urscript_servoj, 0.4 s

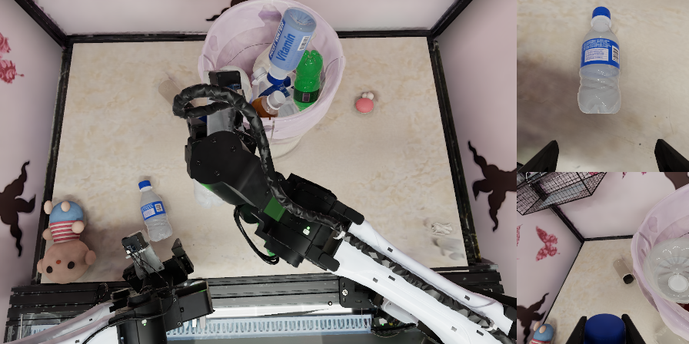R joints 59 99 102 -29 22 37, 335 79 348, 78 48 -41, 31 -85 -42, 30. L joints -78 59 34 -71 -39 -102, 126 218 88, 60 22 -77, 37 -93 3, 81. Camera 155 -2 759, 22 -1 -98, -4 -100 1
servoj([1.0344, 1.7236, 1.7822, -0.5064, 0.3853, 0.6519]) # right
rq_move(173) # right
servoj([-1.3569, 1.0302, 0.5997, -1.2369, -0.6739, -1.7840]) # left
rq_move(31) # left

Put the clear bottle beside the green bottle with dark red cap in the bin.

servoj([0.8884, 1.6129, 1.8293, -0.2452, 0.5575, 0.4510]) # right
rq_move(255) # right
servoj([-1.3535, 1.0316, 0.6075, -1.2468, -0.6710, -1.7790]) # left
rq_move(29) # left
